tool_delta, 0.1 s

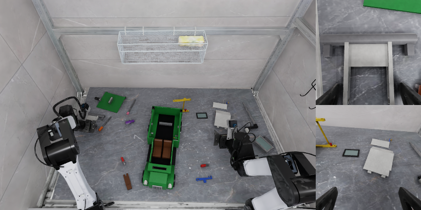R 335 810 485, -3 40 92, 100 -4 5, 94. L -401 885 573, 8 85 53, 99 1 -16, 93. Camera 899, 0 78 63, 100 0 0

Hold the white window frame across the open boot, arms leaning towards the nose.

R500500500 L500500500500500500459
